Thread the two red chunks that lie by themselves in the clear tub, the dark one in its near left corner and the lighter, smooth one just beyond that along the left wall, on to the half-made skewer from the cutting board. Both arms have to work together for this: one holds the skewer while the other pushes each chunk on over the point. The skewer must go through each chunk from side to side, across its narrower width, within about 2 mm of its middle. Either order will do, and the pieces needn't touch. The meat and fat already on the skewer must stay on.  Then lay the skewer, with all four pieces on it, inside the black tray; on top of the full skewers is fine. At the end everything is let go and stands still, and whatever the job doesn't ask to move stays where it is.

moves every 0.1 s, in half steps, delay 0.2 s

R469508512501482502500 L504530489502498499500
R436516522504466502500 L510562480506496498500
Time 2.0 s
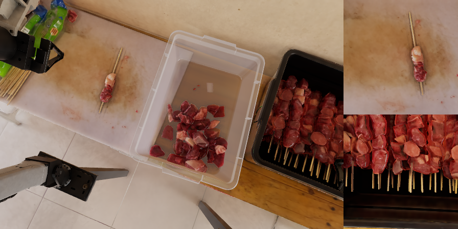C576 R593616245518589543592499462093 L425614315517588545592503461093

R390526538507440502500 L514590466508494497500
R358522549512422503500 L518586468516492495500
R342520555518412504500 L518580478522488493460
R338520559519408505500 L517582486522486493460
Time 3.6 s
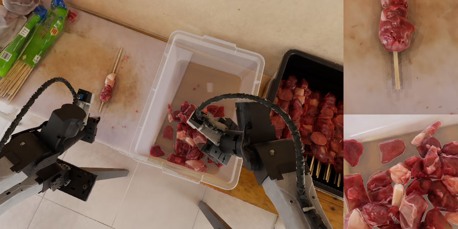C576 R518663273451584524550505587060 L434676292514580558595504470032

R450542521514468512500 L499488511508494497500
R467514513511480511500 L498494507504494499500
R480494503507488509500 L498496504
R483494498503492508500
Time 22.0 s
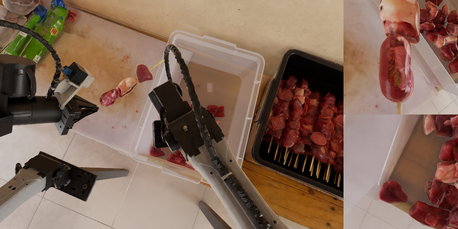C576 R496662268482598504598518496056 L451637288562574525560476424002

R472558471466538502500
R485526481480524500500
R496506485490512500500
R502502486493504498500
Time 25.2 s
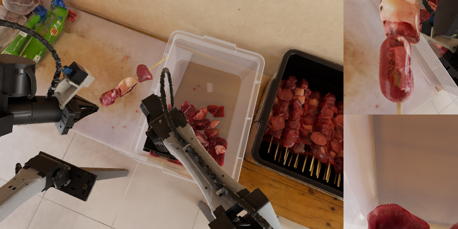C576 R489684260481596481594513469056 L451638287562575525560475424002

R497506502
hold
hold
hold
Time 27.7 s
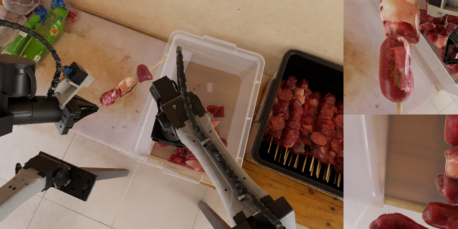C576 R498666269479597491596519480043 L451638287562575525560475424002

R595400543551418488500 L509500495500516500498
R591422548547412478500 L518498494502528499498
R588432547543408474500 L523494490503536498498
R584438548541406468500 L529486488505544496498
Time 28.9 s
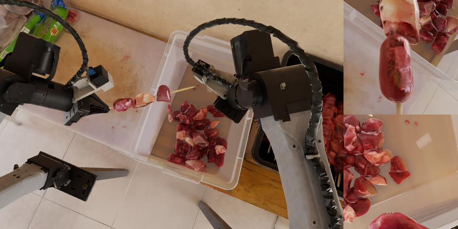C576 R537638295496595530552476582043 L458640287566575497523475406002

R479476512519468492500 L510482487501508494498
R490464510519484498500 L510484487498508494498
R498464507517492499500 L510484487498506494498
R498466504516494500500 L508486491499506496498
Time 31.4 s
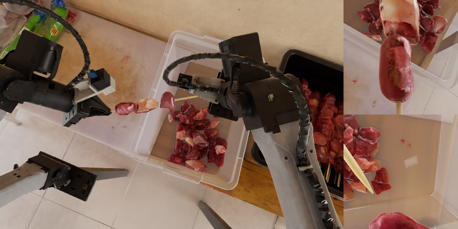C576 R530636297493592539530465589043 L460637285567574493517475405002

R504506505
R502506503
R502506503
hold
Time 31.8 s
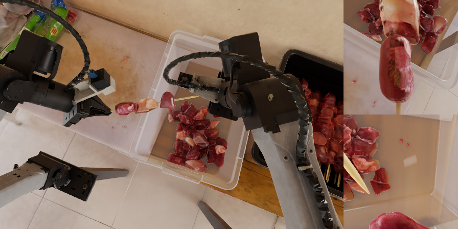C576 R530636298494592539531465588043 L460637285567574493517475405002

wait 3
R492500499
R483502498
R476502496
R471502495
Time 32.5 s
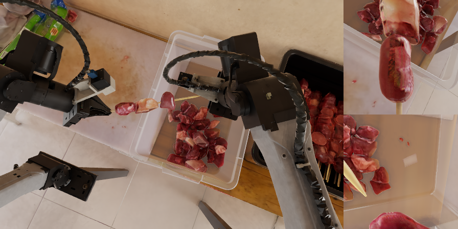C576 R530637298495592539531465588043 L460637285567574493517475405002

R469500494
R472498494
R481498495
R489496496
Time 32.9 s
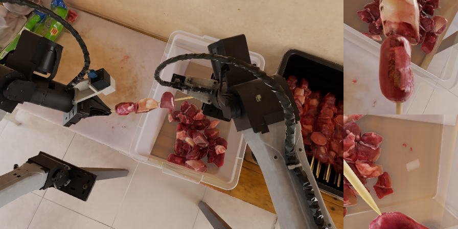C576 R525637297495592538531465588043 L460637285567573493517475405002

R496494498
R497494500
R496494498
R496494498
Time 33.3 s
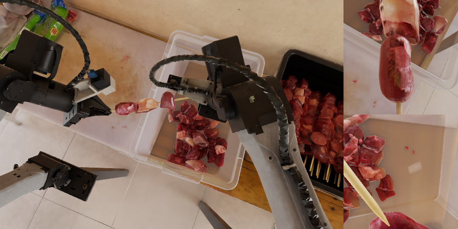C576 R525637297495592538531465588043 L460637285567573493517475405002

R496494498
R497494500
R499494498
R500496500
hold
R492498496
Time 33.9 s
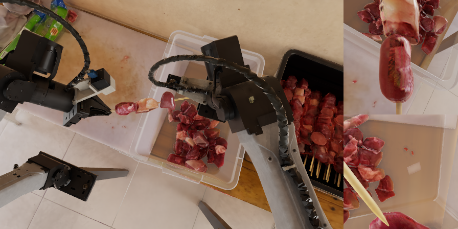C576 R524637297495592539531464588043 L460637285567573493517475405002

R483498495
R473500495
R469504496
R478506497
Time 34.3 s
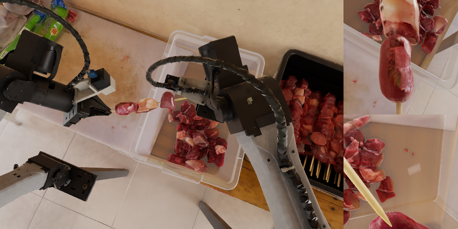C576 R522636297495592539531464588043 L460637285567574493517475405002

R483504498
R489502499
R490502500
R492502499
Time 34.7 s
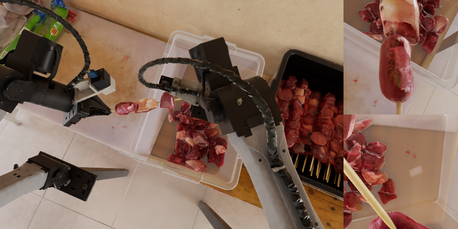C576 R521637296496592539531464588043 L460637285567574493517476405002

R492502499
R492502499
R492502499
R493500501
R494502499
R496500501
R496500501
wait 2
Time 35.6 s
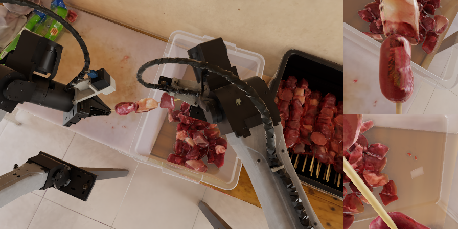C576 R520637296496592539531464588043 L460637285567574493517476405002

hold
hold
hold
R479500499
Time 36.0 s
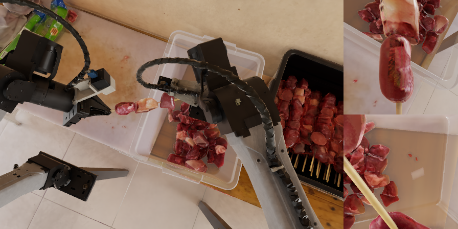C576 R519637296495592538531465588043 L460637285567574493517475405002

R458500495
R440498491
R440496489
R472496494501506494500
R502498496499508493500
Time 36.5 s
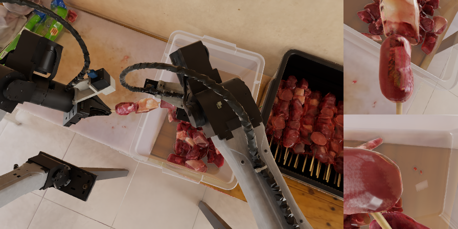C576 R507637295491592539528465589043 L460637285568573493517475405002

R519498498499508493500
R519498498501506494500
R519498498499506493500
R519498498499504493500
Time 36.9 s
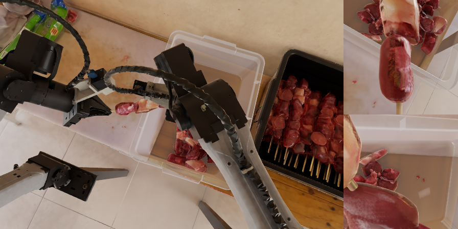C576 R506637295492592539530465589043 L460637285568573493517475405002

R519498498499504493500
R514500499501502494500
R513498500
R510498500
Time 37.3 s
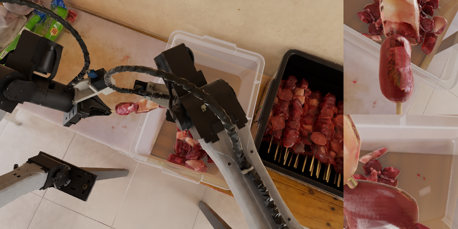C576 R507637294494592539530465589043 L460637285568573493517475405002

R507500499
R504498499
hold
hold
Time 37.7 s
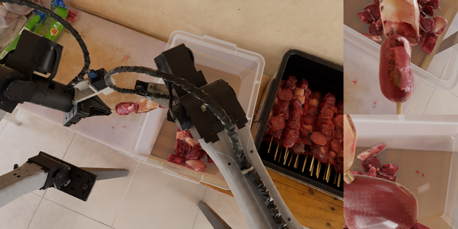C576 R508637294495592539530464589043 L460637285568573493517475405002

hold
R499498498500500500525
R499498498500500500525
R499498498500500500515
hold
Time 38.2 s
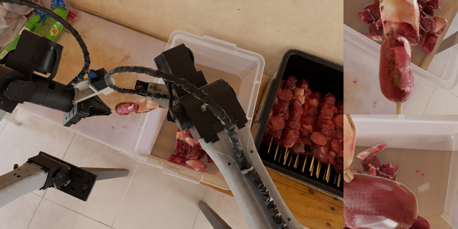C576 R508637294495592539530464589067 L460637285568573493517475405002

hold
hold
R502476486
R505452473
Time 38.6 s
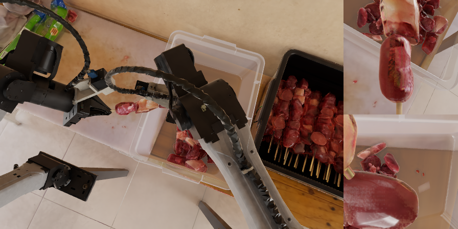C576 R508637294496592538530464589067 L460637285567574493517475405002

R491438466511484507500
R476434460521468514500
R456456463532448521495
R433470479542434528495
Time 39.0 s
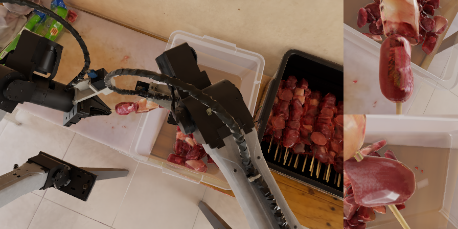C576 R509632290494591540527463589067 L460637285567574493517475405002

R414484501549426533494
R403486516553422535500
R397488528553424535500
R398488532550430534500
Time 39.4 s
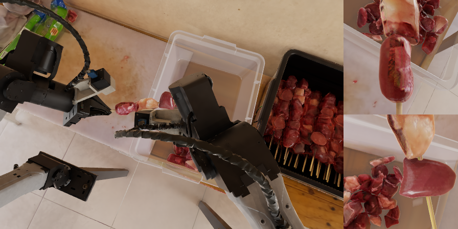C576 R502632285471583547505452588060 L460637285567574493517475405002

R410490541542450528500
R421496542532466521500
R432504543522480515500
R437526542513486510500
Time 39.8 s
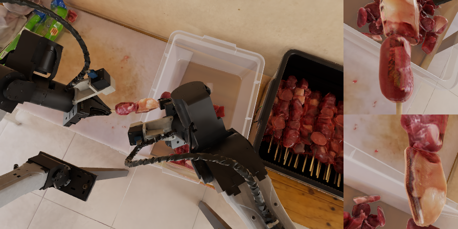C576 R490633289449569551490437577060 L460637285567574493517475405002

R451528528505490506500
R466516519505492506500
R476500511505494506500
R479494509505494506500
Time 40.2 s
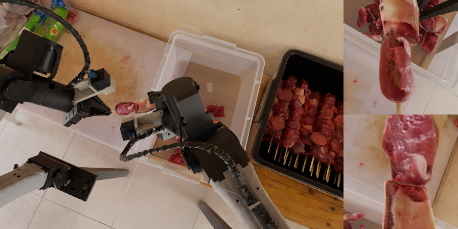C576 R485638292447569550488436576060 L460637285567574493517475405002

R479496506505494506495
R481498505504494505495
R484498505504494505491
R487504503500496503491
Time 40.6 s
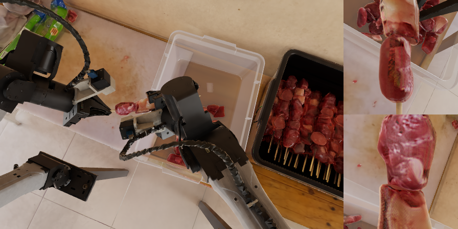C576 R484636293445566551488434574054 L460637285567574493517475405002

R492504503500498503491
R496502501500500500491
R500496500500500500491
R500498500500500500491
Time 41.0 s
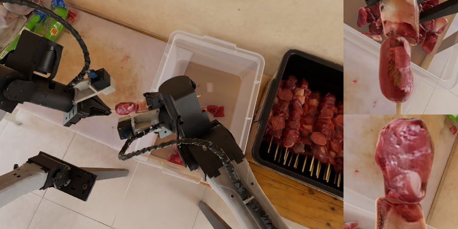C576 R482637294444566550488433574040 L460637285567574493517475405002

R503498500500500500491
R503498500500500500491
R503498500500502500491
R503498500500502500491
